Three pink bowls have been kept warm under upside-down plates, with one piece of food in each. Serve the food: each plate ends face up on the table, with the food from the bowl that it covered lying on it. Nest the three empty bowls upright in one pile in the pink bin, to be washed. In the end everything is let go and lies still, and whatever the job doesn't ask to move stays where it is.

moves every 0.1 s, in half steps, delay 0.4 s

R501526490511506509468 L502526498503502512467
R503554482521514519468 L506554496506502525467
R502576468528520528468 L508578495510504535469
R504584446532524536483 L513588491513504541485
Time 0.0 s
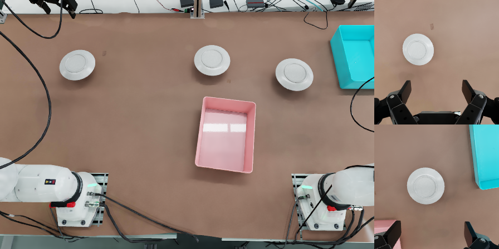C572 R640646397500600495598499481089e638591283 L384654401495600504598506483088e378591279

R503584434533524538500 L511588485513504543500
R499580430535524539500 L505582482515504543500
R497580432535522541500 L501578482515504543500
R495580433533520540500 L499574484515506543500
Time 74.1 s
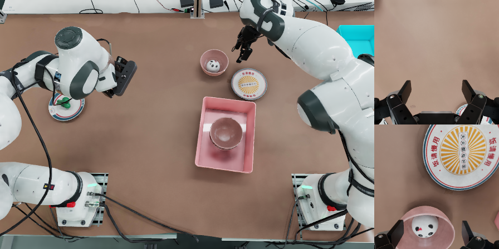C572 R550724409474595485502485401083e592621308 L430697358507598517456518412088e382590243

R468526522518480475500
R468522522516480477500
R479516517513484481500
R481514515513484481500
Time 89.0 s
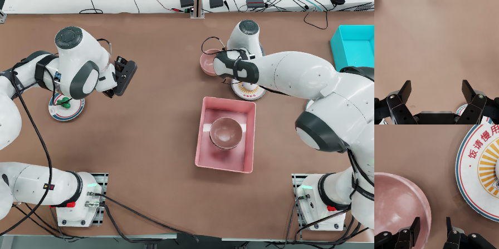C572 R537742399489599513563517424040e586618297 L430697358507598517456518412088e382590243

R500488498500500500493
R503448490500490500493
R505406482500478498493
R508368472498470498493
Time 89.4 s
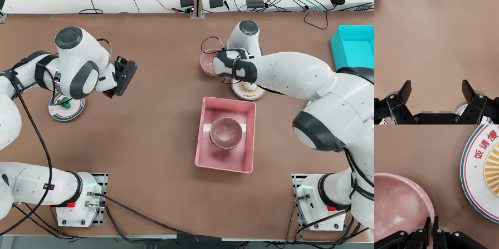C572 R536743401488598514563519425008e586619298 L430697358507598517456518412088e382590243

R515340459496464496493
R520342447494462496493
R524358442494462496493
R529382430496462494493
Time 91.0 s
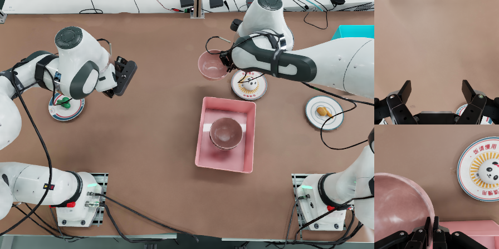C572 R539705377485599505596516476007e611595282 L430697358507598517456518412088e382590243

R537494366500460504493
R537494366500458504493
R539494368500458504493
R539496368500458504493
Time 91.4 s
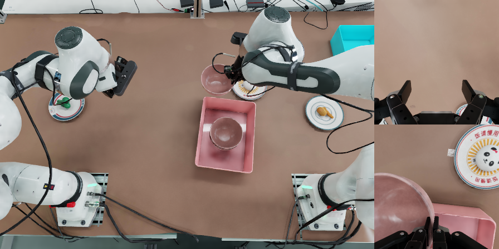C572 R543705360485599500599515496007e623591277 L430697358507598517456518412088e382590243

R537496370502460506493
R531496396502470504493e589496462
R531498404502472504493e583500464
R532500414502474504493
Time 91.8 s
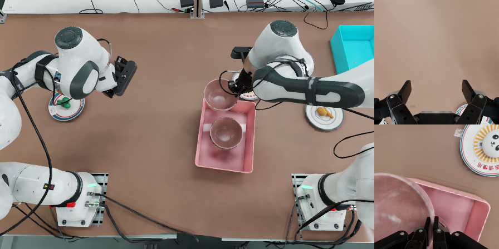C572 R546705346484599496597516515007e633589273 L430697358507598517456518412088e382590243

R536504422502476502493
R535504436502480502493
R532510448502486502493
R529516458504492502493
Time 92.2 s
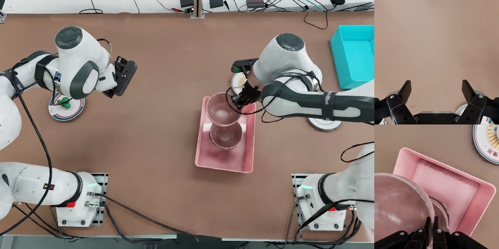C572 R547705334483598493594519529007e641588269 L430697358507598517456518412088e382590243

R527520462504494500493
R525520464502494500493
R525518464
R522516465
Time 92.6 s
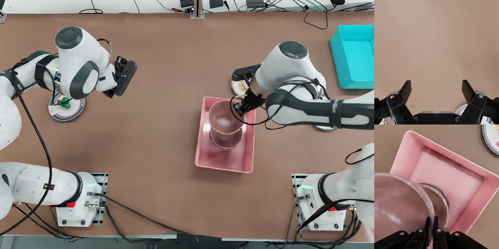C572 R549706329482598492592520535007e644588268 L430697358507598517456518412088e382590243

R520518465
R518516467
R516510469
R516506471
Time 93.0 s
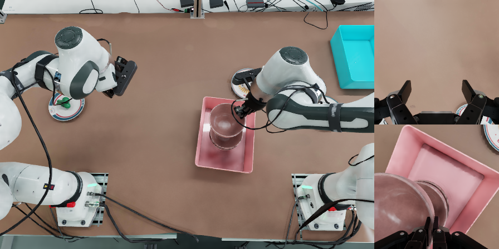C572 R550709327482598492591520535007e644588268 L430697358507598517456518412088e382590243

R514504471
R514502473
R514502473
R514500475
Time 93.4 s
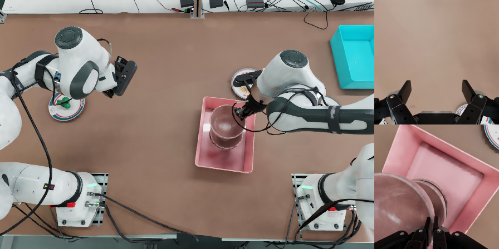C572 R550711326482598492591520535007e644588268 L430697358507598517456518412088e382590243

R510496479
R505494486
R502494494
hold
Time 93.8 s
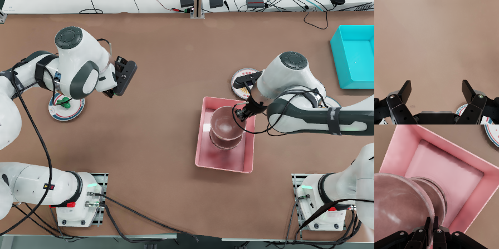C572 R551712325483598492591519536007e645588268 L430697358507598517456518412088e382590243

hold
R500504504
R500504504
R500504504
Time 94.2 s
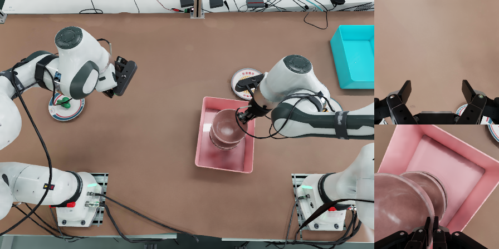C572 R552711322481598492590520538007e648589267 L430697358507598517456518412088e382590243

R500504504
R500504504
R498504504
R498504504
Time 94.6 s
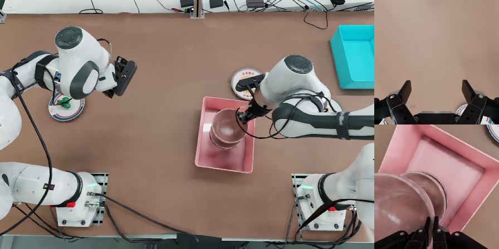C572 R552710322481598493591520537007e649589266 L430697358507598517456518412088e382590243

R498504504
R498524504
R498546502
R498564500
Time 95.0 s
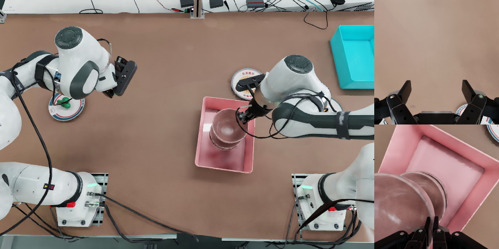C572 R552710322481598492591520537007e648589267 L430697358507598517456518412088e382590243

R498576498
R498574496
R496566496
R494550498
R494538498
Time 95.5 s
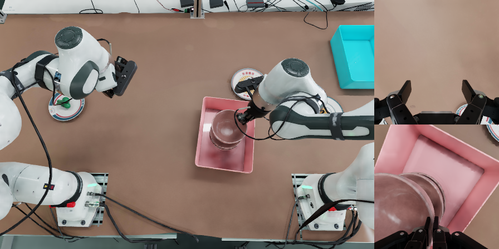C572 R552716323482598494591519537007e645589268 L430697358507598517456518412088e382590243

R494524498
R496516498
R498514498
R500514498
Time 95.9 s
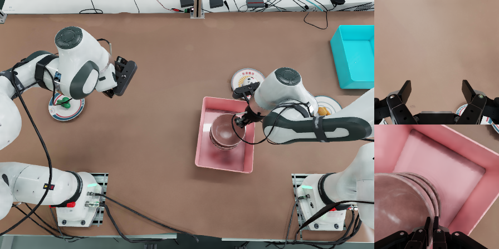C572 R553725323484599494591517537007e638588271 L430697358507598517456518412088e382590243

R500514498
R500514498
R500514498
R500514498
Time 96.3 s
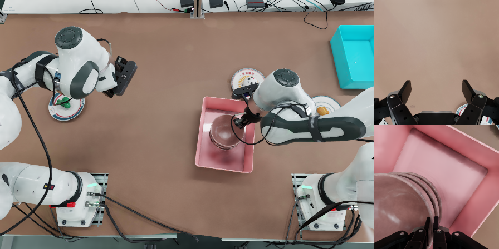C572 R552726323483598494591518537007e636588271 L430697358507598517456518412088e382590243

R500512498500500500529
R502510498500500500529
R504498500500500498529
R504484500500500498518
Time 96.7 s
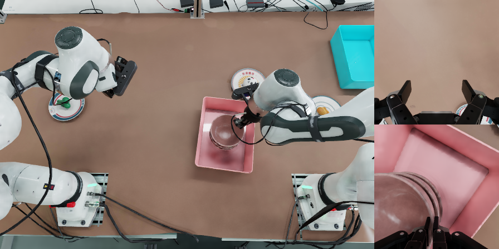C572 R552727322482598493591519537007e636588271 L430697358507598517456518412088e382590243

R508446503500500500506
R512410505
R512376505
R514352503
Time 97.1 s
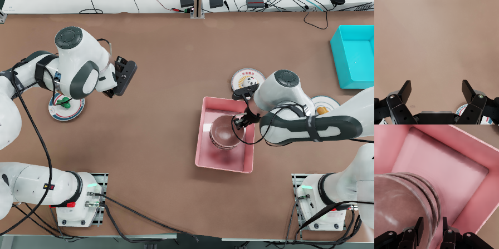C572 R553728323483598493591519537036e636588271 L430697358507598517456518412088e382590243

R514346501500502502540
R518352501502502500540
R520372501504502498540
R522390504504504496539e561508454
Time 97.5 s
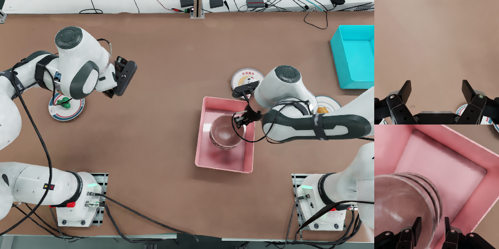C572 R552719323483598492591519538037e641589269 L430697358507598517456518412088e382590243

R522422506504504496527e541506463
R523448510506504494515
R524466508504504494500
R522474506504504494500
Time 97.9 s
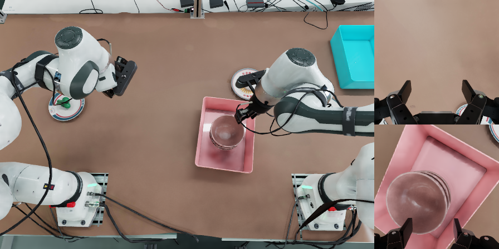C572 R551702322480598490590522538074e652589266 L430697358507598517456518412088e382590243

R522474506504504494500
R522474506504504494500
R520474505504504494500
R516478505
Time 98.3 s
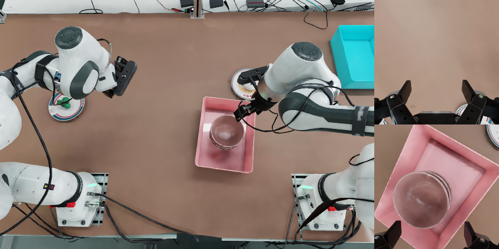C572 R551699322480598491590522538088e654589263 L430697358507598517456518412088e382590243

R510486503
R504496500
hold
R498508498
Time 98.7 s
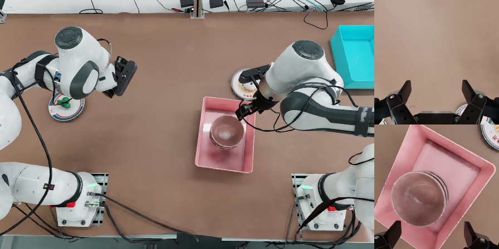C572 R553696323483598493591519537088e655590262 L430697358507598517456518412088e382590243

R498508498
R498508498
R498508498
R498508500
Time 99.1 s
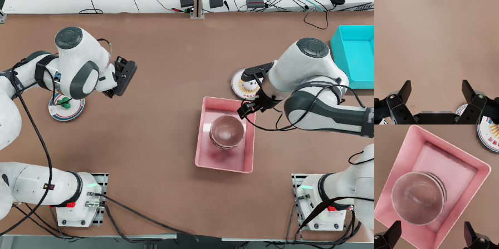C572 R554695323482598493591519537088e657590261 L430697358507598517456518412088e382590243

R498508500
R498506502
R496504502
R496502504
R496502504
R496502504
R496500504
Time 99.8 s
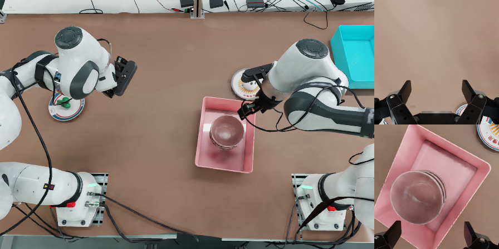C572 R555695323483598493591519537088e657590261 L430697358507598517456518412088e382590243

R496500504
R496498502
hold
hold
hold
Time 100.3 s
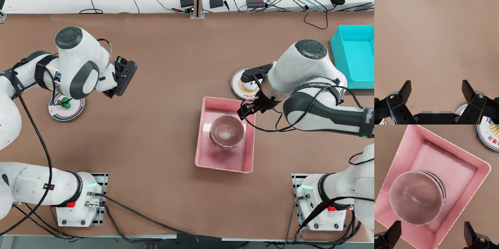C572 R554696323483598493591518537088e656590261 L430697358507598517456518412088e382590243

hold
hold
hold
hold
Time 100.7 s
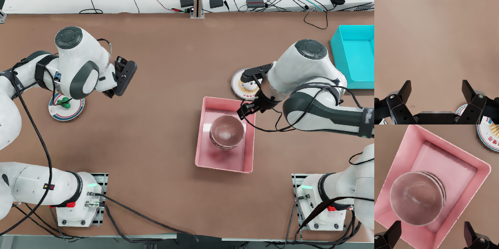C572 R554696323483598493591518537088e656590261 L430697358507598517456518412088e382590243

hold
hold
hold
hold
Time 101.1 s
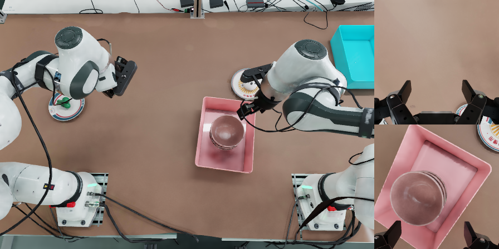C572 R554696323483598493591518537088e656590261 L430697358507598517456518412088e382590243

hold
hold
hold
hold
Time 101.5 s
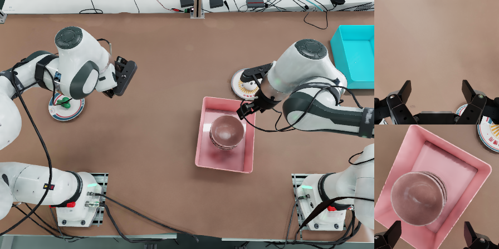C572 R554696323483598493591519537088e656590261 L430697358507598517456518412088e382590243

done
